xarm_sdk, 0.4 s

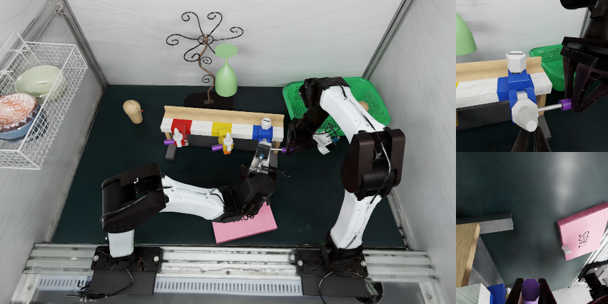R 318 -190 153, -17 33 -93, -98 7 20, 15. L 270 -103 183, 94 -30 -18, -30 -95 2, 7. Camera -153 -1 861, 54 1 -84, 2 -100 0
right.set_servo_cartesian([317.9, -190.2, 153.5, 167.7, 17.9, -98.1])
right.set_gripper_position(141)
left.set_servo_cartesian([270.2, -102.9, 182.8, 172.4, -79.5, -10.0])
left.set_gripper_position(66)

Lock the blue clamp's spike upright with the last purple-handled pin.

right.set_servo_cartesian([319.9, -190.2, 155.6, 168.1, 18.0, -97.9])
right.set_gripper_position(0)
left.set_servo_cartesian([284.6, -100.4, 208.0, 152.7, -80.6, 11.3])
left.set_gripper_position(69)
